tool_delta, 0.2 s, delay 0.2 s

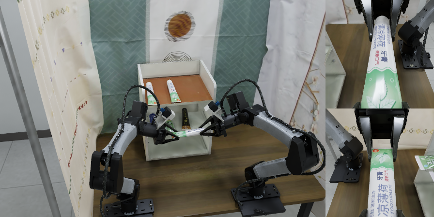R 153 791 1031, -94 32 -13, -13 2 99, 29. L 44 801 1018, 93 35 13, 15 -1 -99, 38. Camera 1061, -1 55 83, 100 1 0

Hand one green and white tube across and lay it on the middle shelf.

R500502500499500500471 L501497499501500500523
